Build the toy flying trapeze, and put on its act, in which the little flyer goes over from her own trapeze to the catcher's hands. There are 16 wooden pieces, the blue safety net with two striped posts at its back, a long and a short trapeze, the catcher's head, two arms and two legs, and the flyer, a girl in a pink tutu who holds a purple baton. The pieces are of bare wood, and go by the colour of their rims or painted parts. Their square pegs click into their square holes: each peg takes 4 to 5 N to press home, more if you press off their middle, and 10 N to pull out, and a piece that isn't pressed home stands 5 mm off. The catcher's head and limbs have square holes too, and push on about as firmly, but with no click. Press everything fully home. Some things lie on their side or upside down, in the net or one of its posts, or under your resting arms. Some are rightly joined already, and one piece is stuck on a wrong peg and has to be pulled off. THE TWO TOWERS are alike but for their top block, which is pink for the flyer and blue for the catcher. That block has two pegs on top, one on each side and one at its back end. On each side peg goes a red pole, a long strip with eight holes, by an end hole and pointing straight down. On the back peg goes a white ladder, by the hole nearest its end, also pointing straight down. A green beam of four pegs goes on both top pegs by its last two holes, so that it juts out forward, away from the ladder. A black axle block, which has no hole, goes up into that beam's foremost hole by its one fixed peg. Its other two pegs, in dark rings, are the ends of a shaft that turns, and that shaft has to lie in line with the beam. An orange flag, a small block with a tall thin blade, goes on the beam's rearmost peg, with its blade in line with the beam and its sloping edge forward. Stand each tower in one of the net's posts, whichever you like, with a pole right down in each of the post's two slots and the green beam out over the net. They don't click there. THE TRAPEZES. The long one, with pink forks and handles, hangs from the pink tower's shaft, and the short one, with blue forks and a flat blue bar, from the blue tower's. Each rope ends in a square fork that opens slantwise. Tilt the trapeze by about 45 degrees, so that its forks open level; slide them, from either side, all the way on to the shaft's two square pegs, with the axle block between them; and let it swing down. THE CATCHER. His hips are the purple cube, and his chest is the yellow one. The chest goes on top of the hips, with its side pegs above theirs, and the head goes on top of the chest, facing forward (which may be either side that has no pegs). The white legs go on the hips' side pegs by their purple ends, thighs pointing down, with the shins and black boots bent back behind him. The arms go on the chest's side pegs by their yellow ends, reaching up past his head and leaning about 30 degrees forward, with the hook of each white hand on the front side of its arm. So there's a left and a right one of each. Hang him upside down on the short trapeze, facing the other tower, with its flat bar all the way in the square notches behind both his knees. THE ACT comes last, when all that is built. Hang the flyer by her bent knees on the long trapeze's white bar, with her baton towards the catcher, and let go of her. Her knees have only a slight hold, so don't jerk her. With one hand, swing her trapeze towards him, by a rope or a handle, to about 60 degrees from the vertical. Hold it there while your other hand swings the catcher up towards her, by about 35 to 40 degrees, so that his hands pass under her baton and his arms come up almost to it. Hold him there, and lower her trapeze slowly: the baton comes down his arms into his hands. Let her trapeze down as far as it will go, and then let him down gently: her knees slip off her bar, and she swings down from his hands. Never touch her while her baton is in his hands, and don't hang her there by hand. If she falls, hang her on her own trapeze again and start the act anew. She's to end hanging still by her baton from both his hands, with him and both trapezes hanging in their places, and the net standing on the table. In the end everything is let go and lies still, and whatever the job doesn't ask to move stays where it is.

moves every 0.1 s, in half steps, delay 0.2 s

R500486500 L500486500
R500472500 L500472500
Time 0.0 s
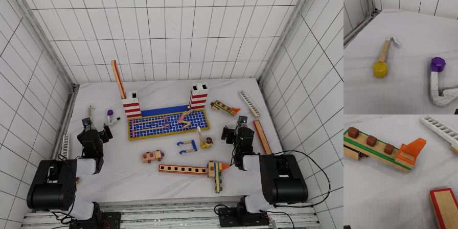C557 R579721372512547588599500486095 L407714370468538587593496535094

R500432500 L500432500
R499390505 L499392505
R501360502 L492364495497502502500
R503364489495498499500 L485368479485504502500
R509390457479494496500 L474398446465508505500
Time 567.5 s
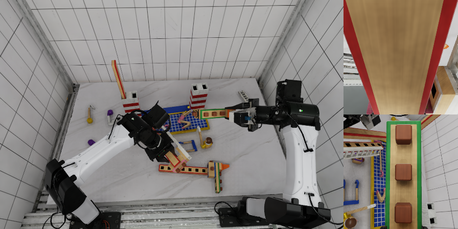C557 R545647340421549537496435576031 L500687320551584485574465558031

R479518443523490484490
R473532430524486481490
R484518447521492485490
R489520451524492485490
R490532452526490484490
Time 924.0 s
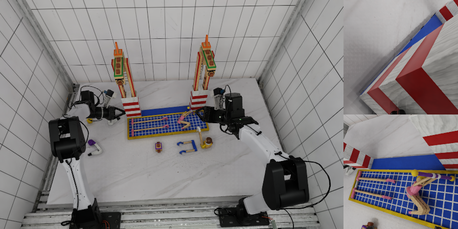C557 R533691376440556557579554530053 L439721396584545529553439441000

L470474493500500493500
L466476495500498493500
L462476495500496493500
L456480497501496495500
L458482497501496495500
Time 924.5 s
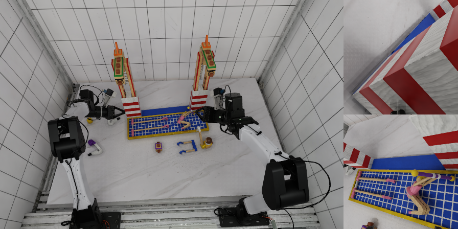C557 R533691376440556557579554530053 L439719395585545527551438440000

L461484498501496495500
L461492498500494496500
L461496501500494496500
L461496501501492497500
L461496501501492497500
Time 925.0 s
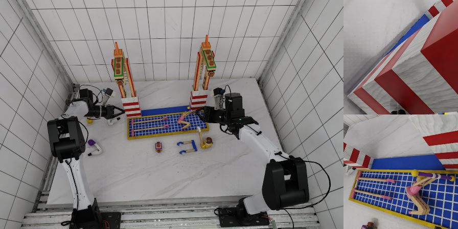C557 R533691376440556557579554530053 L439717395586544526550438439000

L461496501501492497500
L461496501501492497500
L462496502501492497500
L462496502501492497500
L461498501501492497500
L461496501501492497500
L461496501501492497500
L461496501501492497500
L461496501501492497500
L461496501501492497500
L463498501499494498500
L475500501
L490500499
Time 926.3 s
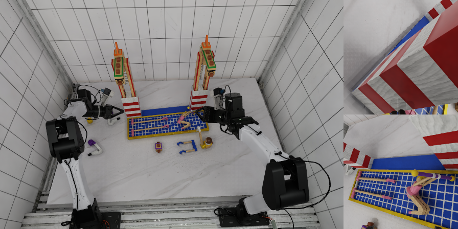C557 R533691376440556557579554530053 L436716395586542528550438440000

hold
hold
hold
hold
hold
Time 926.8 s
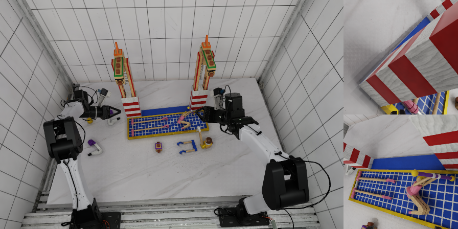C557 R533691376440556557579554530053 L434716394586542529551437441000

L503506501
L502508499
L502510499
L502510499
L502508499
L501504490499502503514
L500500484501506506506
L502496454508514516516
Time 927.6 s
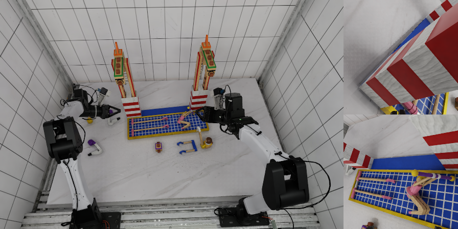C557 R533691376440556557579554530053 L434715394586542528550438440005

L504492430513522525511
L507488411519530531522
L508488406521534534513
L511498411524538535518
L512510416524540535512
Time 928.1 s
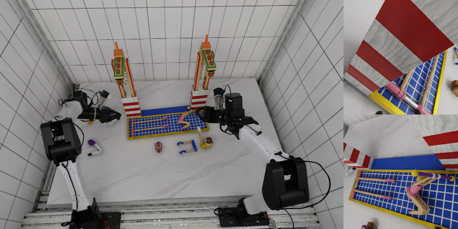C557 R533691376440556557579554530053 L435711383584549522547452426033

L514516431524540532518
L518516442526542531512
L522518459528542530517
L522518470529540529512
L526524489531538528506
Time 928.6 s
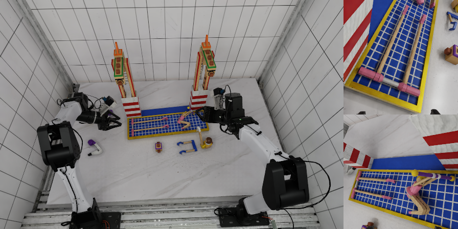C557 R533691376440556557579554530053 L438711375580558513535472411059

L529528506533536527500
L520524509525524522500
L517524516520516518500
L513528518514510515500
L513530518512508512500
